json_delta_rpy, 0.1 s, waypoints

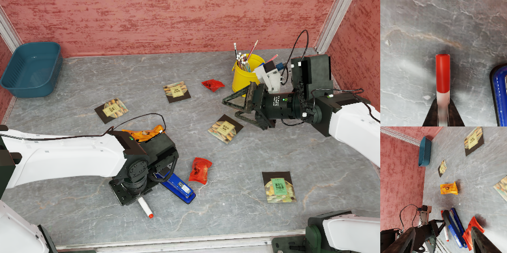R 295 -135 196, 40 79 -47, 10 -54 -83, 70. L 174 124 19, 18 14 -97, 53 -85 -2, 13. Camera -121 -1 697, 59 -4 -81, -7 -100 0

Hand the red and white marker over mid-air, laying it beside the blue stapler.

{"right": {"position": {"x": 0.1, "y": 0.2, "z": -0.3}, "rotation": {"roll": 0.0, "pitch": -0.1, "yaw": 0.4}}, "left": {"position": {"x": 4.7, "y": -2.9, "z": -2.6}, "rotation": {"roll": -1.0, "pitch": -1.0, "yaw": 0.0}, "grip": 0.00}}
